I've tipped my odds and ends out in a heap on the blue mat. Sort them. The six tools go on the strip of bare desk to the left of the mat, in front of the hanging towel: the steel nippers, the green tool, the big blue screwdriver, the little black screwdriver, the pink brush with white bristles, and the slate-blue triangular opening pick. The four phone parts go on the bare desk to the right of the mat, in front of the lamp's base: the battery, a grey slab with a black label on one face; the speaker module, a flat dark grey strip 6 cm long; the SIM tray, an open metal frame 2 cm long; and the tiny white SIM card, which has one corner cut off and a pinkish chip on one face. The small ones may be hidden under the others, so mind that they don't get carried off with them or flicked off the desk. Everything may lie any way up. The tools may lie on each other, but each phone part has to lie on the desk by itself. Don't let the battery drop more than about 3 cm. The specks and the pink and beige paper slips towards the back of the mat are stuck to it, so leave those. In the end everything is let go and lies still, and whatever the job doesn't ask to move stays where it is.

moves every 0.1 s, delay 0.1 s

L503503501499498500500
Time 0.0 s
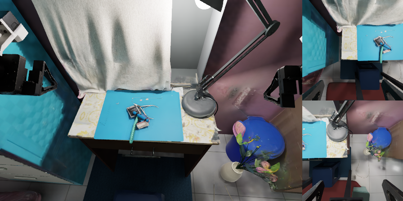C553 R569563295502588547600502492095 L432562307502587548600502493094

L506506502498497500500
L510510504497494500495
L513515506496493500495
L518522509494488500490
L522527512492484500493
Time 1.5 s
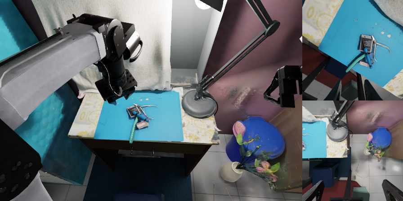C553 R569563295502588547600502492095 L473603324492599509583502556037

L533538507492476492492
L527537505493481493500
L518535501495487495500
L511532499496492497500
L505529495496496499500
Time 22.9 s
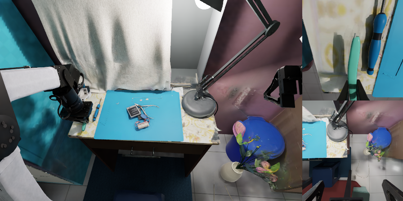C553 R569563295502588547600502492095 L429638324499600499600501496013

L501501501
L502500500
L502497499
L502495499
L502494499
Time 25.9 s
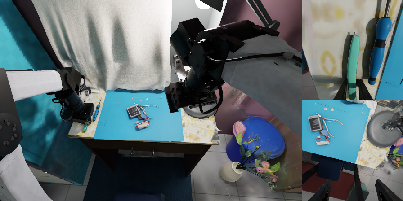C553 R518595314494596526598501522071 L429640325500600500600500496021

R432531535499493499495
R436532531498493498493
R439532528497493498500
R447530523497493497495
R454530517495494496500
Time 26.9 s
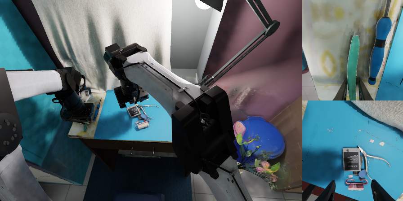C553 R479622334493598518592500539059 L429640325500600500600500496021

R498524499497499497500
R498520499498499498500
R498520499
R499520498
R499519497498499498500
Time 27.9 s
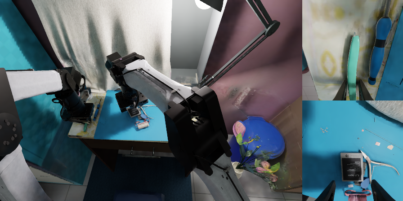C553 R478629335494598516592499539059 L429640325500600500600500496021

R501511495497499497500
R501510495497499497500
R500509496498499498500
R500507497
R500506497
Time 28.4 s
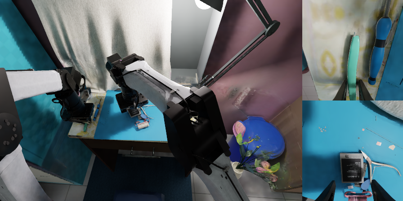C553 R478630335495599516592499539059 L429640325500600500600500496021

R501507496498499498500
R501507496498499498500
R501507496498499498500
R501507496498499498500
R500507496
R500506496
R500504497
R499501498
R499500498
R499500498
R499500498
R499500498
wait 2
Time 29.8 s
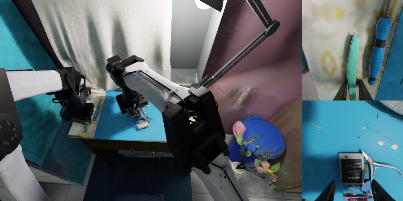C553 R478632335495599514592499539059 L429640325500600500600500496021

hold
hold
hold
hold
hold
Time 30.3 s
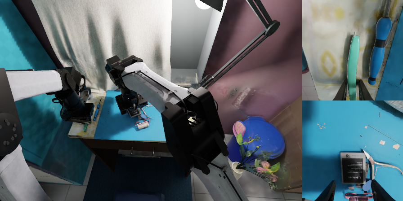C553 R478632334496599514592498540059 L429640325500600500600500496021

hold
R501504501
R501507502
R500511502
R501515501
R501517501
R502517501
R501515502
R501512502
R502510501
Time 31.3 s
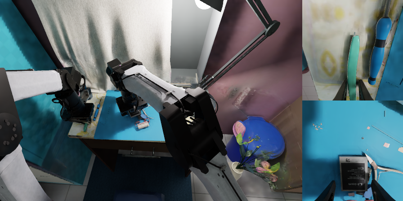C553 R478635335496599514592498540059 L429640325500600500600500496021

R502508500
R503507500
R503506500
R503506500
R503506500
R503506499
R503506499
R503506499
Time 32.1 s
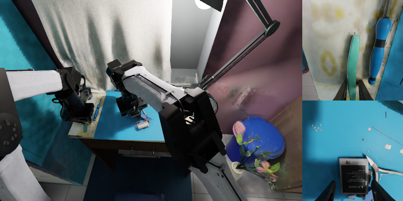C553 R477636335496599514592498540059 L429640325500600500600500496021

R503506500
R503505500
R503505500
R503505500
R503507500
R504509500
R504509500
R503507501
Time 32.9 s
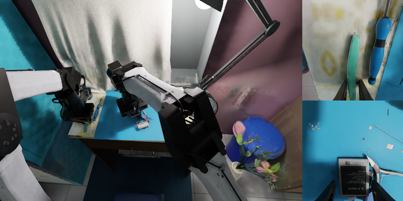C553 R478637335496599514592498540059 L429640325500600500600500496021

R502504502500500499492
R502503502500500500492
R502503502500500500484
R501501502501500500484
R501501502500500500487
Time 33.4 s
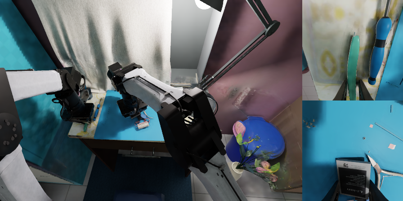C553 R478639334497599514591497540045 L429640325500600500600500496021

R501501502500500501489
R501501502500500501492
R501501502501501501492
R501501502
R501501502
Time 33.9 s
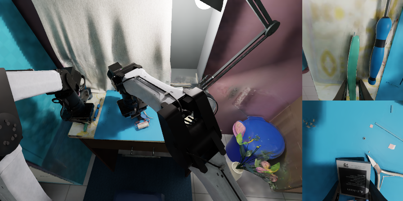C553 R478639334497599514591497541044 L429640325500600500600500496021

R501501502
R501501502
R501501502
R501501502
R501501502
R501501502
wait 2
R500494501
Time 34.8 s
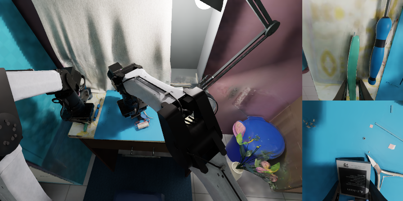C553 R478639334497599514591497541044 L429640325500600500600500496021

R500488501
R500477501
R500465501501500501490
R501458501502499502490
R505457498502498502490
R513460493501495501490
R519455492502493502490
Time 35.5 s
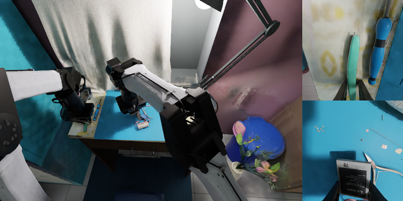C553 R478633335496599515591497541044 L429640325500600500600500496021

R530458490502488503490 L500493500
R537465490502484503490 L500486500
R546473488501478503490 L500467500
R550478488502473504490 L500448501
R558480485502467504490 L505436507503505501500
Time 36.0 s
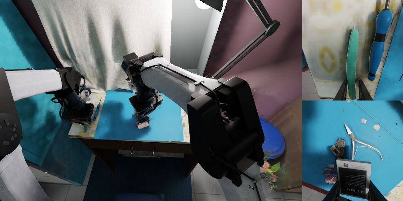C553 R494627329497599512584496554044 L429638324500600497600500496021

R562479484502462504490 L509433508503510501500
R564478484502459505490 L526449508501528501500
R564480483502457504490 L541465508499544502500
R565483479502456504490 L556480511499559503500
R565484476501455503490 L560488515499568503500
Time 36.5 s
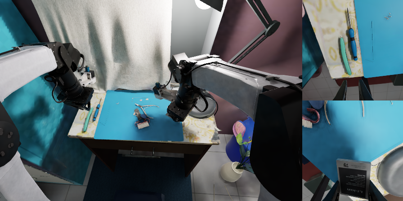C553 R525626321493600506559499581044 L437619329499600502595501470021

R559487476501457503490 L559496520500572503500
R554489477501459503490 L558500522500575504500
R538501479500465503490 L558500522501576504500
R525511481499471503490 L559498523503577503500
R509517488500480503490 L556500522503573502500
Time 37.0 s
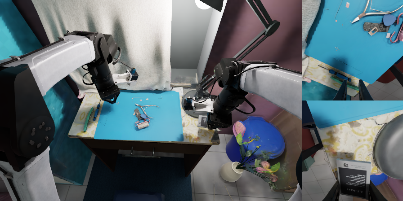C553 R551627314492600502522500597044 L461618337499600504537504407021

R499518495501486504490 L552502519502569502500
R496516500502491504490 L541510515501556501500
R495515502501495504490 L532516510500544501500
R494513501500497504490 L520523504499529500500
R494511500499498504490 L515525505500519499500
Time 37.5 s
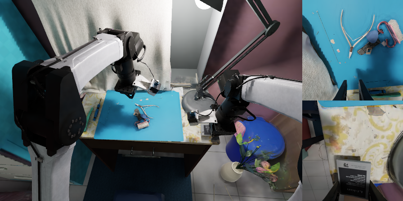C553 R554635311493600502509499600044 L477621344500600506467506406021

R494507499499498504490 L512524505501511498500
R494504498498498504490 L511526503500507498500
R494501497498498504490 L511524502499505498500
R494499496498499504490 L511521502499504498500
R493498495498499504490 L510516501500503497500
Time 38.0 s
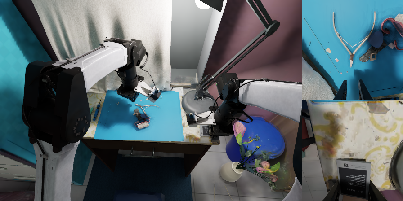C553 R554639313493600503508497600044 L479629345500600507458506410021

R493498495497499504490 L509514499499503497500
R494498495497499504490 L509510499499503498500
R494498495497499504490 L510506500499502498500
R494498495497499504490 L509506499499502498500
R494498495497499504490 L509505499499502498500
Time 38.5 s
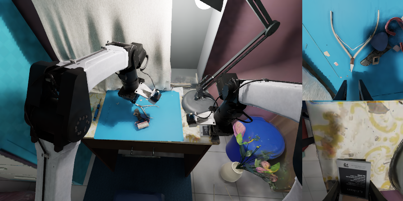C553 R554639313493600503508497600044 L479631345501600507457507410021

R494498495497499504490 L509505499499502498500
R494498495497499504490 L509505499499502498500
R494498495497499504490 L509505499499502498500
R494498495497499504490 L509505499499502498500
R494498495497499504490 L509505498499502498500
R496497495497499503490 L509505498499502498500
R497497497 L508504498499502498500
R499497499 L507504498
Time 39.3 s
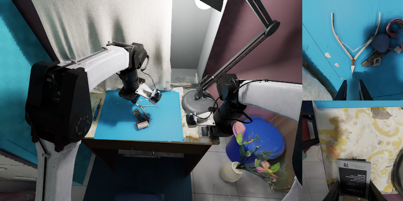C553 R552639311490599502507499600044 L479631345501600507457507410021

R499497500 L506504498
R499497500 L506504498
R500497501 L506504498
R500497501 L506504498
R500497501 L505504498
R500496501 L504502499
R500496501
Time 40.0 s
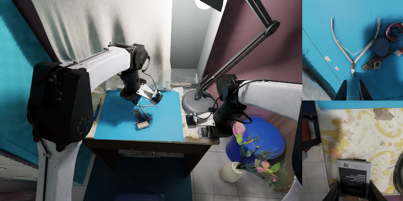C553 R552639311489599501507500600044 L481632345502600506456507411021

R500496501
R500497501
R500497501
R500498501500500500514 L501506501
R500500500500500500509 L503511501
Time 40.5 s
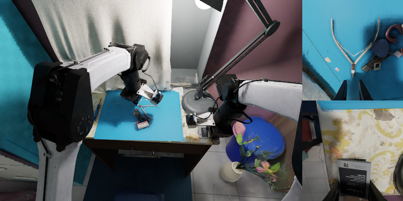C553 R552639311489599500507500600045 L481633345503600506455507411021

R500500500500500500506 L503516501
L503520499
L502518499
L501515500
L501510502
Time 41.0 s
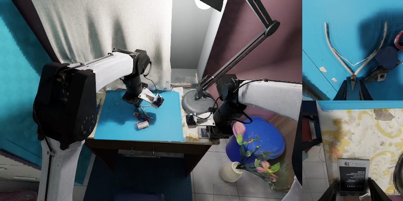C553 R552639311489599500507500600053 L482638345502600506455506411021

L500508502
L500506501
L500505500
L500505500500500500479
L500505500500500500479
